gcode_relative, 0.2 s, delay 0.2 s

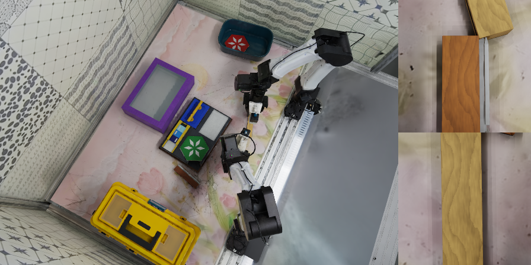R 161 -142 17, -12 38 -92, 96 29 -1, 23. L 149 39 19, 0 -49 -87, -100 -1 0, 30. Camera 158 376 1189, 14 -28 -95, -89 -45 0

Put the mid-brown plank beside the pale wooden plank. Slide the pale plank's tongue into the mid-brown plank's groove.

T1 G91 G1 X0.1 Y-0.6 Z0.0 A0.0 B0.0 C0.0 S0.0
T2 G91 G1 X1.5 Y0.5 Z0.0 A0.0 B-0.3 C0.1 S0.0
